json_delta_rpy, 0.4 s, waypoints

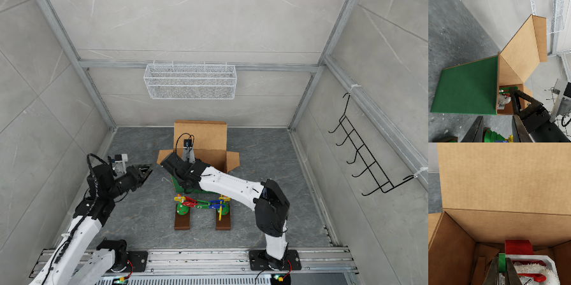R 344 41 203, 82 2 -57, 1 -100 -1, 6. L 284 196 233, 75 -60 -29, 0 -43 90, 32. Camera -124 -42 876, 65 -2 -76, -1 -100 2

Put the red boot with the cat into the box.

{"right": {"position": {"x": -3.3, "y": 0.9, "z": -7.9}, "rotation": {"roll": -0.7, "pitch": -0.3, "yaw": -0.3}, "grip": 0.00}, "left": {"position": {"x": 0.1, "y": 0.1, "z": 0.1}}}
